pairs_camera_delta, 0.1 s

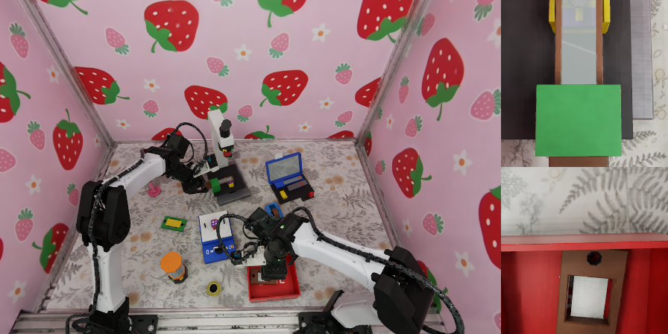R 46 298 790, -19 65 74, -8 -76 65, 60. L -173 69 982, 48 42 77, 35 71 -61, 43. Camera 884, -1 -64 -77

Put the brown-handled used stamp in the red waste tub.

R: position x=+0 y=+0 z=+0 rotation rx=+0.0 ry=+0.0 rz=+0.0 grip=+1 | L: position x=+2 y=+3 z=+2 rotation rx=-0.2 ry=-0.8 rz=+0.3 grip=+1
